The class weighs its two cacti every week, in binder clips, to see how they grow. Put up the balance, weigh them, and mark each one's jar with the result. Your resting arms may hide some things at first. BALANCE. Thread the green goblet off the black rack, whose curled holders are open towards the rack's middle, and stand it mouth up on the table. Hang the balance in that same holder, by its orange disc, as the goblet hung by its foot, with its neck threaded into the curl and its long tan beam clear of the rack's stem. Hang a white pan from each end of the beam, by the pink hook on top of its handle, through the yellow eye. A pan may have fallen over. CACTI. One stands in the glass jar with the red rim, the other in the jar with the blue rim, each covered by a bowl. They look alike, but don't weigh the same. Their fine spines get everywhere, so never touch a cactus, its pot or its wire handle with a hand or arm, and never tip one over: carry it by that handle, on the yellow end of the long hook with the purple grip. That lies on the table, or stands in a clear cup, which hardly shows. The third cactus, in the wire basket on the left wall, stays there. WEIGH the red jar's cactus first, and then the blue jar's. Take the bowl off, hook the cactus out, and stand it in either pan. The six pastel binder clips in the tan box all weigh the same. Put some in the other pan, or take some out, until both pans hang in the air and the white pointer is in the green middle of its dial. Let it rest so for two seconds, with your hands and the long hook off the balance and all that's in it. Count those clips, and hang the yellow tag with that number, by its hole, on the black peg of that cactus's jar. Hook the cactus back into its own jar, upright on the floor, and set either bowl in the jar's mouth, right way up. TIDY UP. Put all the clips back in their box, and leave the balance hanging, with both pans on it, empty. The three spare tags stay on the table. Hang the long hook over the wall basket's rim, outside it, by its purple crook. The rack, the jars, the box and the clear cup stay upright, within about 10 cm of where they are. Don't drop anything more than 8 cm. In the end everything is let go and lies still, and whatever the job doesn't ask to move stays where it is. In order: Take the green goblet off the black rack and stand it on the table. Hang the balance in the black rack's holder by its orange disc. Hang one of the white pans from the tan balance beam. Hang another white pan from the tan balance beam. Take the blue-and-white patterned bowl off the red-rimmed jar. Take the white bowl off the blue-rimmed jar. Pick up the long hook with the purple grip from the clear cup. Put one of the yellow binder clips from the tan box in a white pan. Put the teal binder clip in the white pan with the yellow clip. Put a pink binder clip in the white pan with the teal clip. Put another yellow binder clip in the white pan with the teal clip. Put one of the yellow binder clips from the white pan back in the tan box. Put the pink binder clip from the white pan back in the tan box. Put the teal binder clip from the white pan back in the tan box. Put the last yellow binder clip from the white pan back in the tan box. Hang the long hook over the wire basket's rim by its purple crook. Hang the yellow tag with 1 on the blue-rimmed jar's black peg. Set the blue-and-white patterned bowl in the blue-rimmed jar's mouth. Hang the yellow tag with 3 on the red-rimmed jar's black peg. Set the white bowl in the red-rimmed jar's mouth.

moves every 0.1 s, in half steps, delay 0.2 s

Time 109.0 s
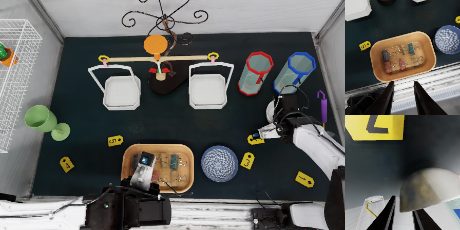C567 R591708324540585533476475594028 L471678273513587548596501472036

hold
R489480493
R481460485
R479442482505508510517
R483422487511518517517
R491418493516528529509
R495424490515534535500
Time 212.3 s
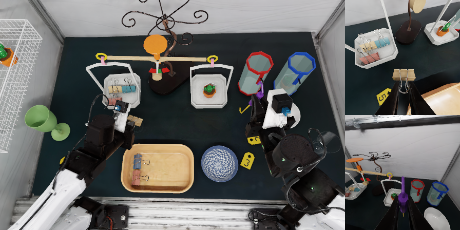C567 R545637322487509599599500513014 L451684325521565573596502471017

L478460550518464495500
L481458546518468495500
L483460541518470495500
L485462541516470497500
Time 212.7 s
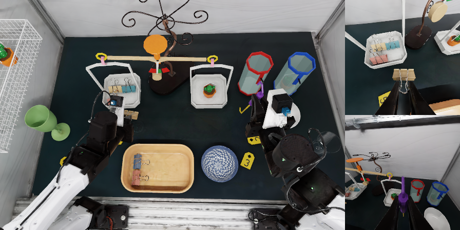C567 R545637322487509599599500513014 L449684329513563577599500483017

L483462541516470497500
L483462541516470497500
L485462537516474497500
L488464529516480499500
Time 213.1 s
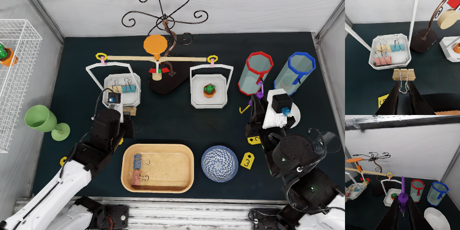C567 R545637322487509599599500513014 L447683332506562579600500493017

L492466525514484499500
L494466523514488499500
L494468521512490499500
L496468520512490501500
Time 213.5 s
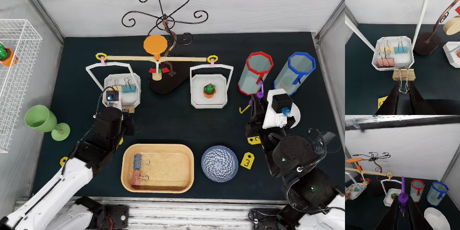C567 R545637322487509599599500513014 L447683333503561580600499497017

L495472518510492501500
L497484512508494501500
L496494506
hold
